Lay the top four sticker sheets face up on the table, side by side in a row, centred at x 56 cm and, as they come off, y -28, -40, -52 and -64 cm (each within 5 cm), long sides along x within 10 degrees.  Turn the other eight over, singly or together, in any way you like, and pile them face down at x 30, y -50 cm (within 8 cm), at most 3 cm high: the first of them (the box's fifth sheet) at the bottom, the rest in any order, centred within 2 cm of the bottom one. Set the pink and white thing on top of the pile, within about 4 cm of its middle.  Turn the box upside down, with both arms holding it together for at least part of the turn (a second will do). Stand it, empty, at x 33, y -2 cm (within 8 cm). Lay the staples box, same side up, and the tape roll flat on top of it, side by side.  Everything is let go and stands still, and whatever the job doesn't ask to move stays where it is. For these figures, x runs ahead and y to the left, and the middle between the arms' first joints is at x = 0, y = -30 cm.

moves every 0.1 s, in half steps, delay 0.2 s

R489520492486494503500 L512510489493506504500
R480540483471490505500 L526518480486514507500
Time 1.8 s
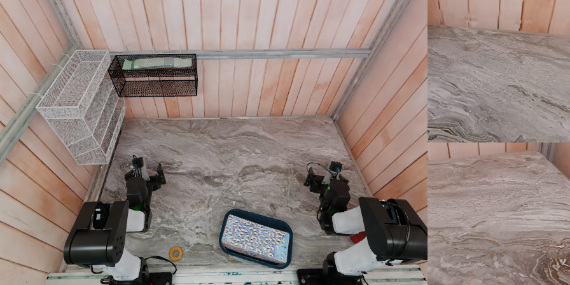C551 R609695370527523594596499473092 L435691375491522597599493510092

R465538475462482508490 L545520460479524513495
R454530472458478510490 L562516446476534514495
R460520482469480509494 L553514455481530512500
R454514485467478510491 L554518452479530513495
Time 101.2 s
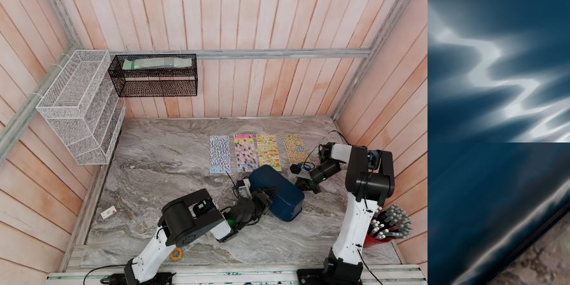C551 R582719361431570484499522598000 L559699350578510562507400507059

R484488508507500501500 L511518486501506502500
R485488505507500501500 L508536485495506512511
R486488507507500501500 L507552483488506520511
R486488507507500501500 L507556483480506531516
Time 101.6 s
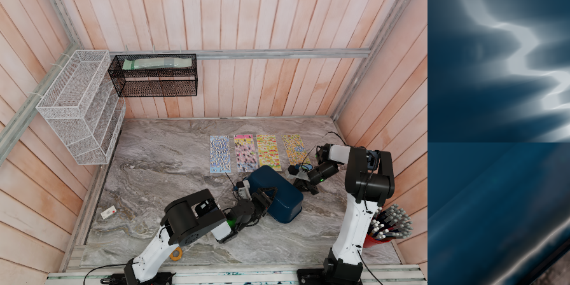C551 R580719360431570484499521598000 L559702349577512562509401508072

R487488509507500501500 L508548485475506535511
R487488509507500501500 L513534487472506534506
R488488508507500501500 L511538486471506535500
R489490505 L500532478474506529500
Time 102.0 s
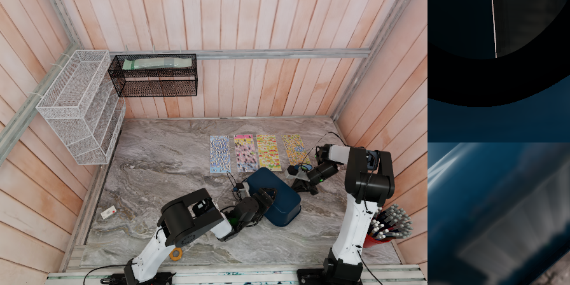C551 R579719360431570484499521598000 L558708349574529560523404517090

R488494499 L489524470477508525500
R487498496 L481514463484508517500
R484500490 L480504461488508508500
R485498492 L479496459496508497500
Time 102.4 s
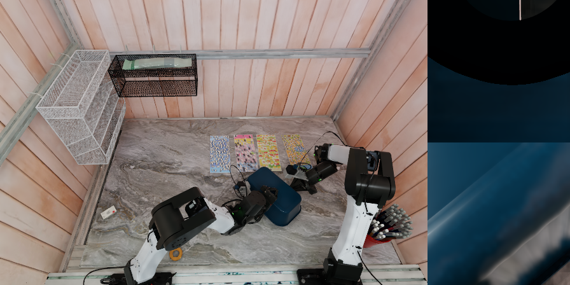C551 R578717360431571486499518598000 L557709348569545557536411527091

R487498493 L483492462502508490500
R491498496 L497490468503508487500
R495498498 L509480478508508480500
R496498497 L515476481512508476500
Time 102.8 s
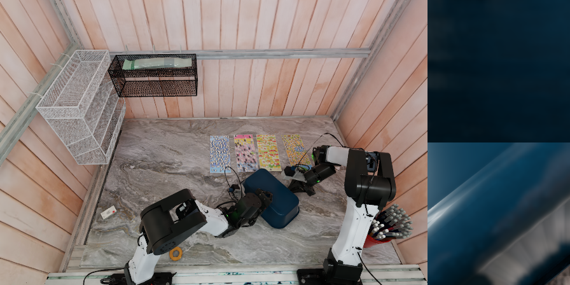C551 R576717359431571486499518598000 L550710344567549556539413530091

L512478480515506472495
L510480479517506471495
L512488483513506478491
L513496487510506484494
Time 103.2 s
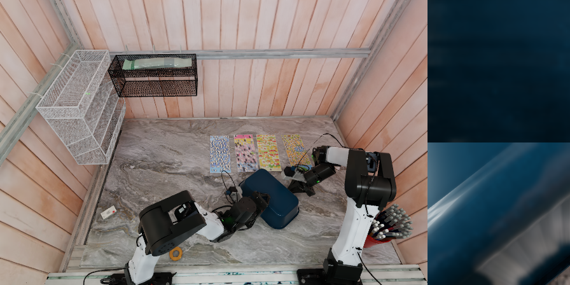C551 R575717358431571487499518598000 L549709342570543557534410527088

L512508487506506490500
L512512487505506493500
L512512487504506496500
L512512487504506496500
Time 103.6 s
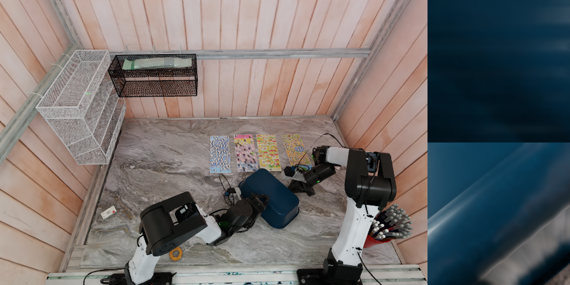C551 R575717359431571487499518598000 L548707341572538558529407524081

L512512487504506496500
L513512487504506496500
L514514488503506496500
L511510490504506498500
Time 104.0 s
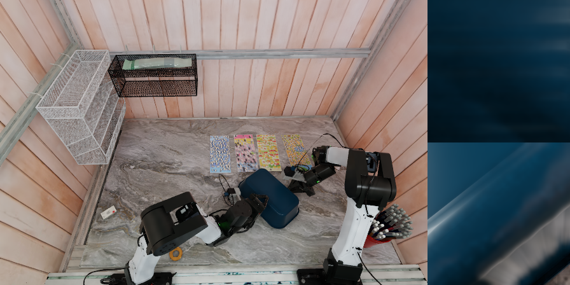C551 R575717358431571487499518598000 L548707341573537558528407523081

L508500494503504496500
L505494497
L505496497
L505498497
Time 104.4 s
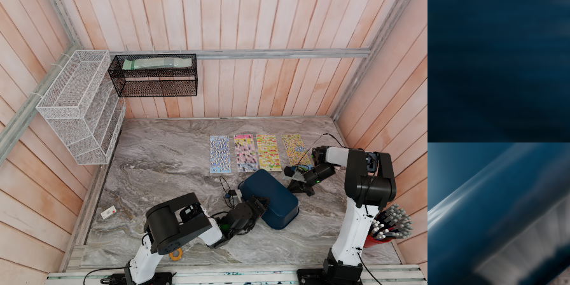C551 R575717358430571487499518598000 L549709340573536558528407522081

L504498498
hold
hold
R502500495497498499500 L502500499500502500460
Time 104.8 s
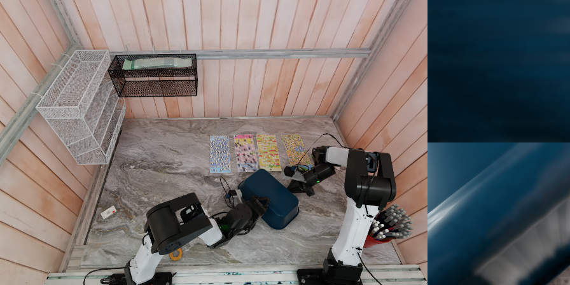C551 R575717358430571487499518598000 L549709340574535558528406521081

R502498490496496500500 L502500499500502500460
R518484500491498500500 L503502501500502500460
R537470511487500502500 L506502504498502501460
R545450522489508501514 L511504508498500501460
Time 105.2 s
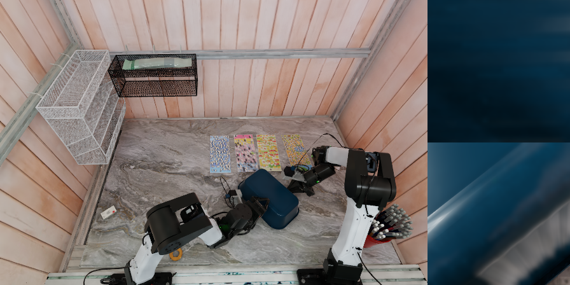C551 R575717358430570486499518598000 L549709340574535557528406521076

R550444528491516500510 L515504512
R546444524491522500507 L516504514
R534434523497524499509 L517506516
R525422528507524496509 L516506519
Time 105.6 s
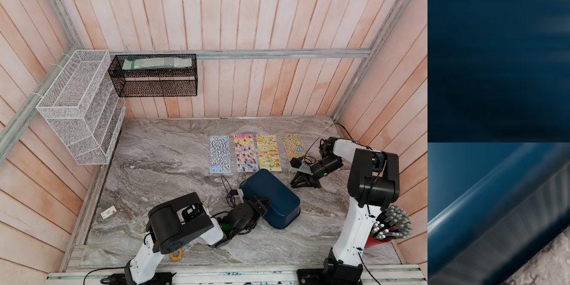C551 R580708362429569487503521598012 L551709341575534557527406521075

R516436523510518497505 L513506516
R514458522508512498500 L503494510501498502490
R512484519504508500500 L496484504
R513500516502506499500 L491466505504498498490
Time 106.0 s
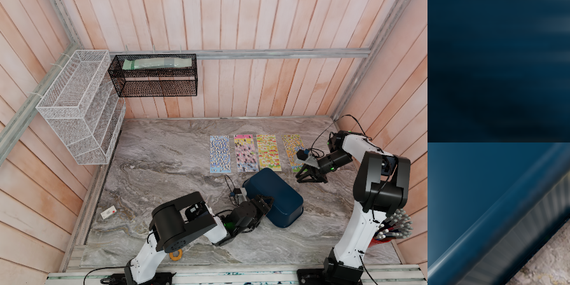C551 R583698364429570494512520597020 L554709342575534556527406520075

R513502516502506499500 L488452504504498496490
R513502516504506498500 L487442502506498495490
R510502515 L491444505505498493490
R506502512 L494446505505496493490
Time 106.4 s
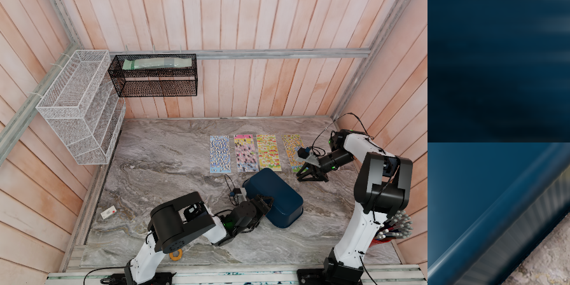C551 R583697364429570496514520597020 L553708341576534556528406520075

R504504512 L494452505505496493490
R502504508 L491454505505496493490
R503504505 L490454507505496493490
R501504502 L491452509505496493490
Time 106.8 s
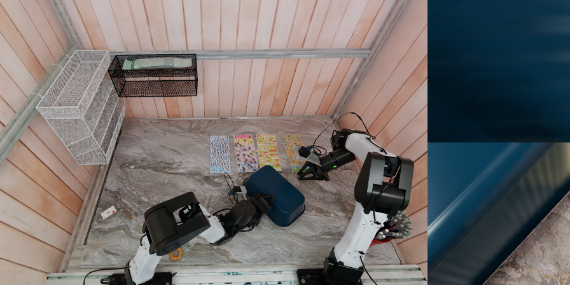C551 R584697365429571498516519597020 L553704341577532556526405519075

L493448508507496492490
L493452508505496493490
L494460505504496494490
L493466508504496496490
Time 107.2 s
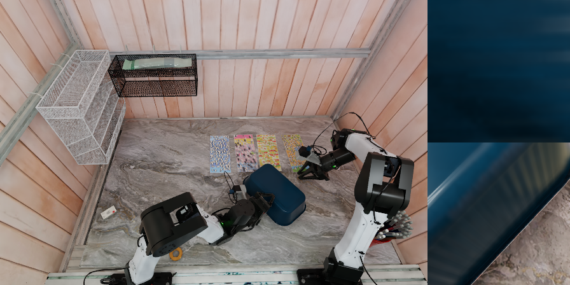C551 R584697366430571499516517597020 L553701341577530556524405518075

L493470508503496496490
L493472508503496496490
L493470508504496496490
L494472505504496496490
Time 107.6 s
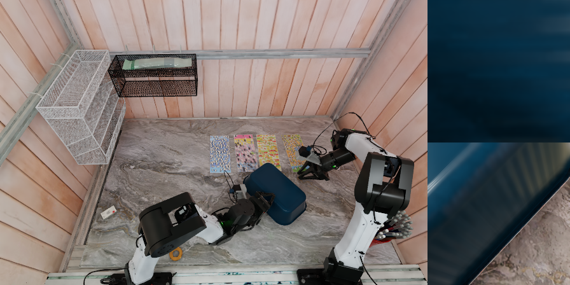C551 R584697366430571499516517597020 L553700341577529556524404517075

L496482504
L496494504
L497500504
L497502504
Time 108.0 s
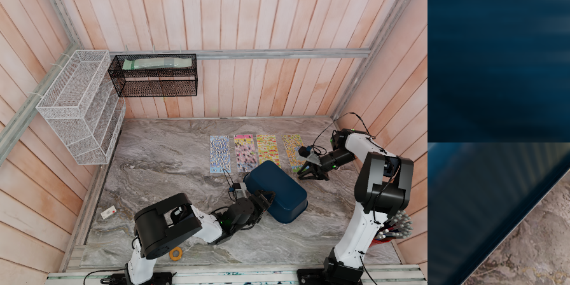C551 R584697366429571498516518597020 L553696341578527557522404516075

hold
hold
hold
R501486497503502496500 L483502502
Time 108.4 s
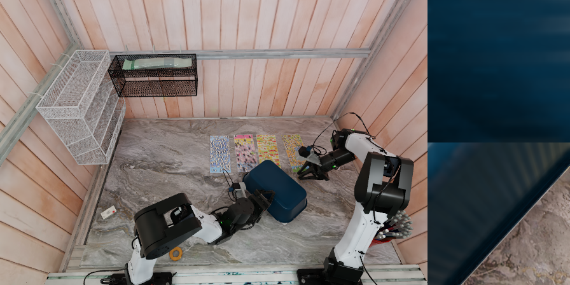C551 R584697366429571498516518597020 L552696341577527558522404516075

R503470496507506492500 L466502504
R504446489513510487500 L441500507
R503420483522512482500 L427486515
R504412482526512480500 L431480515503500492490
R505416479528512479500 L432476512504502489490
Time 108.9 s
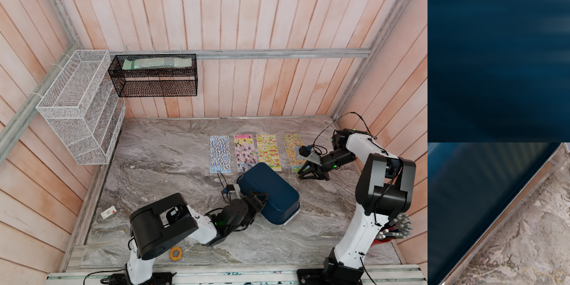C551 R584694365430572502519516597020 L545699341575531559525405518075

R505428475525512478500 L434478507504506489490
R503432470523514479500 L426482508503506492490
R505450479518510482500 L451482505503506492490
R503450476520512483506 L454480503504508491490
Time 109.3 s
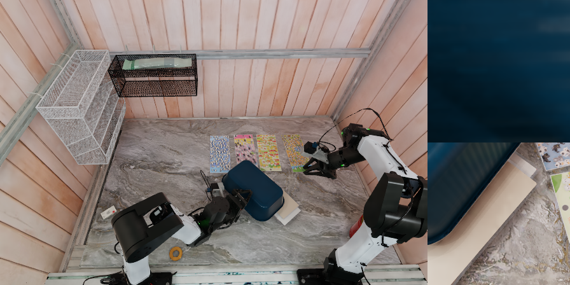C551 R584680362436575516525501597020 L531699344573530561524405519075

R503452471522512482506 L449482501504508491490
R502442463527514482500 L428488505504506494490
R502448477523512484500 L449486506504506494490
R505452475521514485500 L454482503504510494490
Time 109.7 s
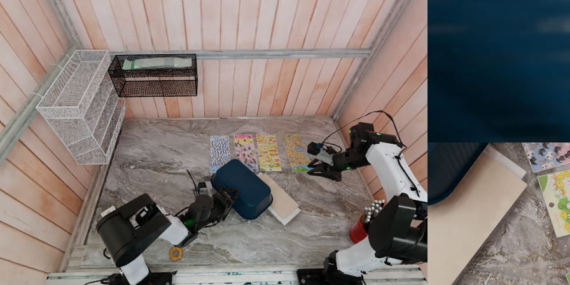C551 R584672357441576527531491595025 L519698345573530562523405519075

R509462473520518486500 L449484501504512494490
R511458465521520485500 L429488502504508494490
R510462475521516487500 L452492498503508496490
R517462480521520487500 L455492496503512496490
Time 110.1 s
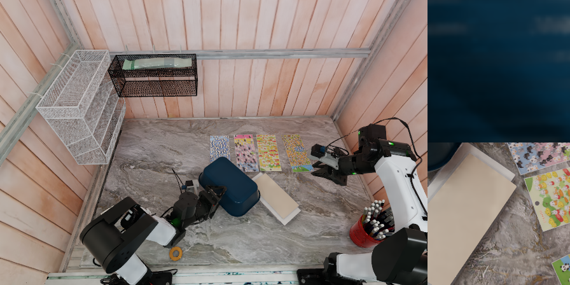C551 R584664352446576538536480591025 L508697347572529563521404520075

R523472479519524488500 L451490496503514496490
R529470474519530488500 L428496500501510497490
R527470482519524488500 L452502493499510498490
R530470485517526489506 L456506489497514499490
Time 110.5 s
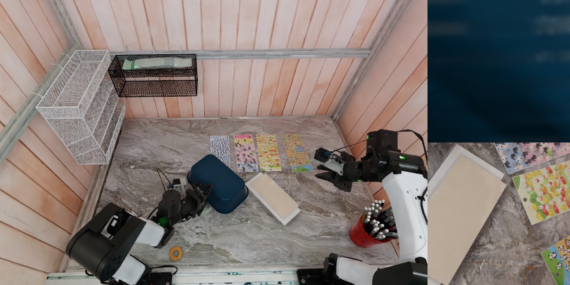C551 R585658346452574547542472586025 L496696350571527565520404518075

R534478487513528491506 L449508488496516497490
R540480482514534493500 L428506494496512497490
R532480488513528491500 L454506489496514497490
R535482489512528492500 L462506483496518497490
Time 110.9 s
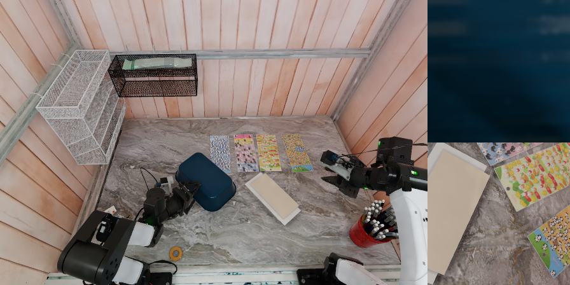C551 R588654342459571557552467579030 L484696351570526567519403518075

R538484492510530493500 L455508482496518497490
R547484487510536493500 L432506490496514497490
R538486490510528493500 L454502489498514496490
R538486490508528494500 L461498490498518496490
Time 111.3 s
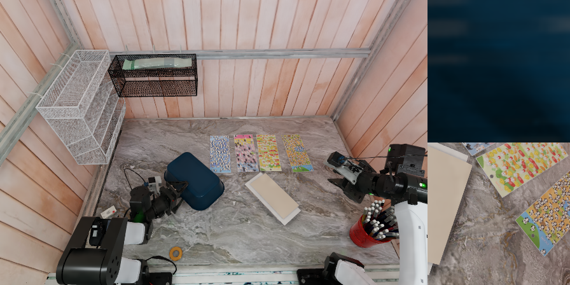C551 R592652339467570564561465571030 L473697352569527567519404519075

R540490491504530496500 L454494494500518496490
R547492487504536496500 L433494500499514494490
R537492488505528493500 L455496496499516494490
R538490487504528494505 L461506489496518493490
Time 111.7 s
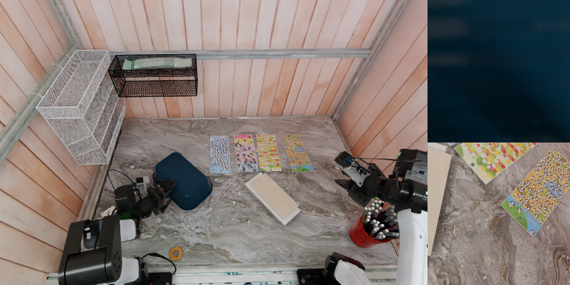C551 R596651337475569568570464562030 L462697353568527568520404519075

R543492487503532496505 L457514486493518490490
R551492485501536497500 L439514490493514490490
R558488482503542496500 L449532492489514492490
R563486479501546497500 L469552487488516495490
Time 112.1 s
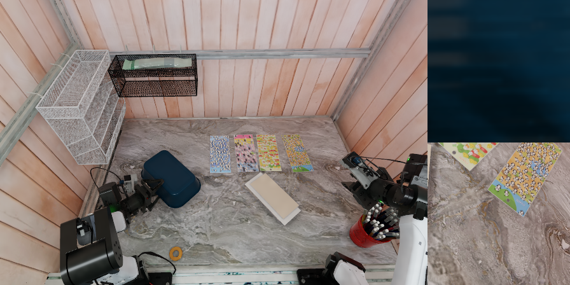C551 R601650335484569571578465552034 L450697355567528568522404518075

R568484475503552496500 L496566479486516494490
R569482472503552496500 L512566478486514494490
R569478467504554496500 L517538485487510496514
R568478466504554496500 L513516495487506500512
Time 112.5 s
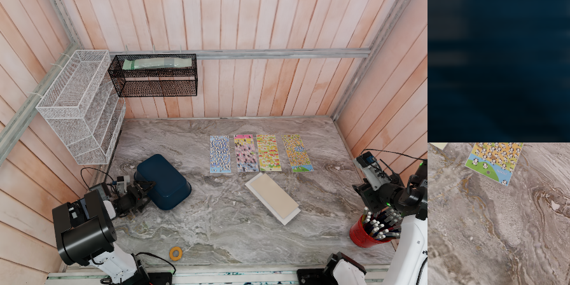C551 R609651332496571570589471534034 L443705355568534565526406522075

R566476462504554494505 L509506495485504505513
R565476460504554494505 L504504489479504508500
R563476457504554494500 L494502479479502506500
R562476455505554493500 L484506468479502504500
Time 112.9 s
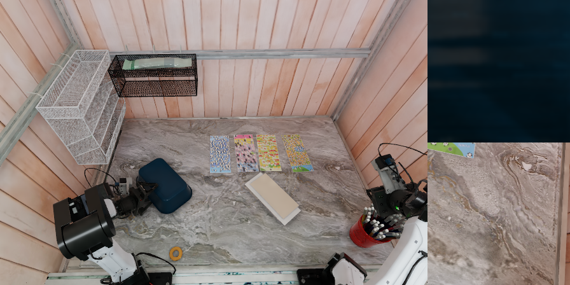C551 R618651326512573568596475510037 L443709355567540562532408525087

R559478452504552491500 L484488459477502503500
R558478451503552492500 L479466454474500502500
R550478452503548492500 L491434464474502506494
R545478455502544490500 L503422471469504509494
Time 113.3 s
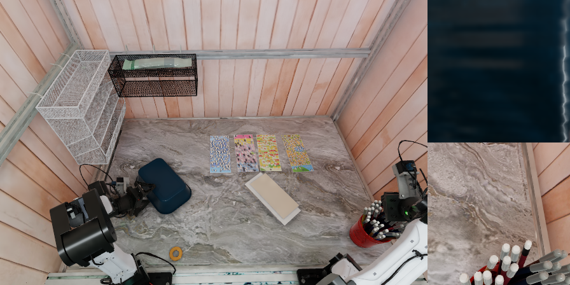C551 R626651319527573562596478484039 L439708353564549560539413529088

R540478460504540489500 L517428471463502507500
R541478452503544487505 L512446467461510511500
R544478446503548487505 L507462461462518513500
R545480439502552490500 L492490457465526515495
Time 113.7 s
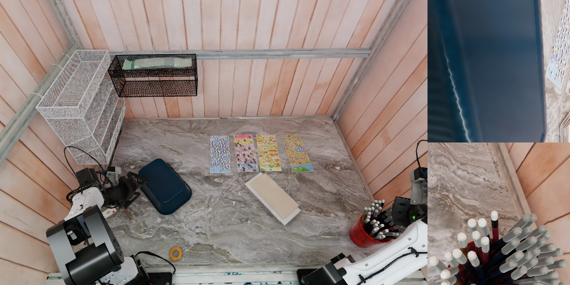C551 R631651313537575555592481464040 L435693354557559558551420531082

R544482435502554490500 L487516453471534514494
R540484433500554491500 L485536447473540514495
R536484430500554491500 L481536449478542514500
R532484430499554489500 L476524456483542515500
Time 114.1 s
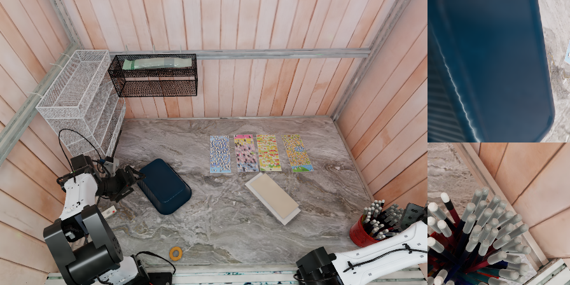C551 R637651304548575545580483443043 L432689353553571546566431529077

R530486427499554489500 L475518459486544516500
R526488427499554489500 L475518459488544515495
R525490425499554489500 L474520457486544516495
R519494427500554491505 L474522457485544514500
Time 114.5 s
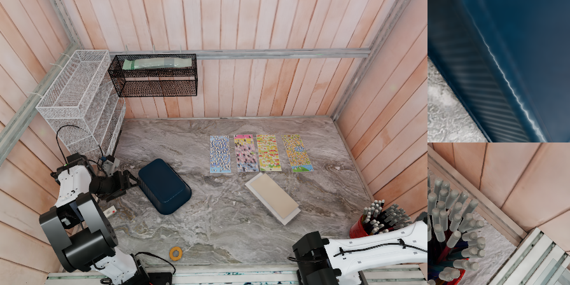C551 R640651294557576532562486423043 L425692350550580534581443515075

R517498427498554492505 L473520460485544514500
R515502423498554492500 L473520460487544513500
R514504421497554490500 L473520460487542513500
R512506422497554490500 L473520460487542513494
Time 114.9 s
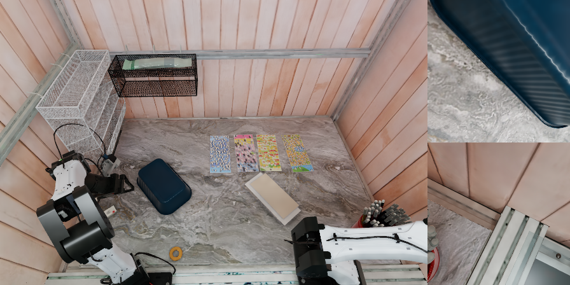C551 R642652285562577518540489409047 L418694348543587524590456496072

R510504423496554488500 L473520460485542514494
R510504423495554487500 L471520461485542514495
R509508419494556488500 L471520461485542514500
R507512420494556488505 L471520461485542514500
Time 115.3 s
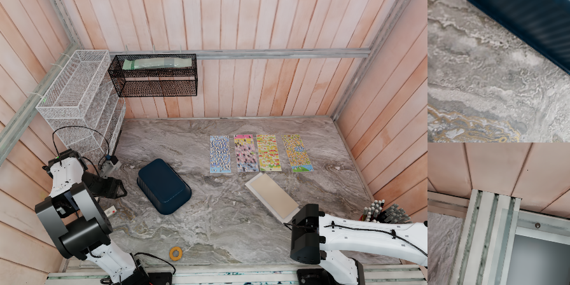C551 R641657275562579504515493401047 L412696346534593516592471476066

R506516419494556488505 L472520463485542514500
R503524418493556486500 L469522464487542513500
R501528417493556486500 L468522467488540515500
R501538421491554487500 L467522470489538514494
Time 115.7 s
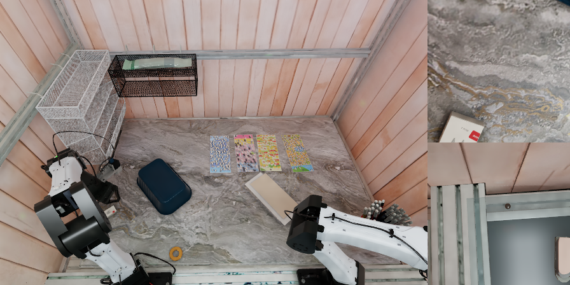C551 R639663265559580490489496401051 L405698343523597509588483456064

R501538428490550485500 L473522469488536513494
R504530437488540486500 L482522469488530506500
R502522447487534487505 L493522468486522503500
R504514455485526488505 L500520469486516498500
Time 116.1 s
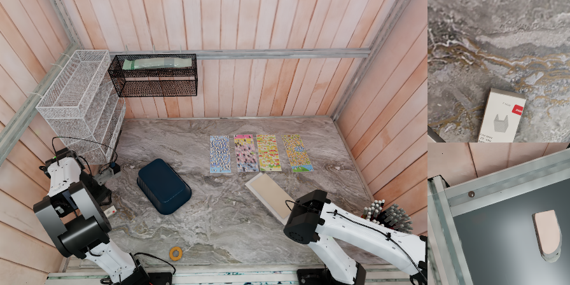C551 R637673258553582480465499406051 L398699343510599507579496439059

R503512461486522489500 L504518469487512496500
R502508463487518491500 L507516470487508493500
R503502465487516491500 L511516470487506491500
R504500469486514489500 L514514470488502490500
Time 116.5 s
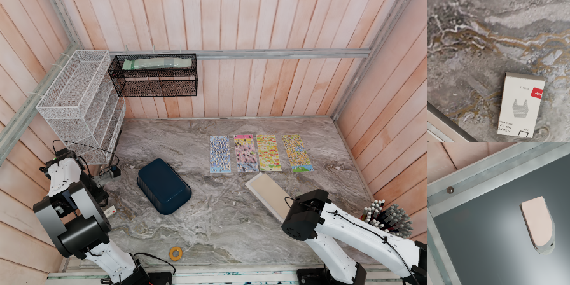C551 R635680255550583476456501410055 L395700342504600505573501431059

R504498469484512490500 L514514470487502488500
R504498469484512490500 L514512470487502488500
R504498469485512492500 L514512470487502488500
R505498470485512492500 L515512472487500488500
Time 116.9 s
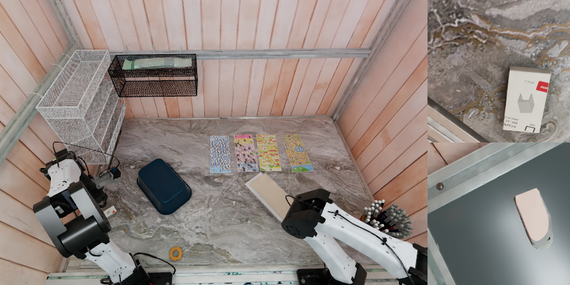C551 R634683254549584475453501412055 L394701342502600505570502429059

R506492472485510492500 L518512473489498488500
R506488472484510490500 L520512472489498488500
R509484473484508490500 L521512471488496486500
R509484473484508490500 L521510471488496486500
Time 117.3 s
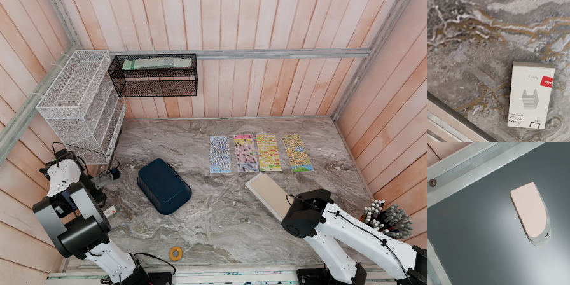C551 R634685254547584475451502413055 L393701342501600505568503427059

R509484473484508490500 L520508474489496488500
R509484473484508490500 L520508478490496489500
R508486476485506492500 L517508485493498490500
R507488483488504495500 L512504492496498493500
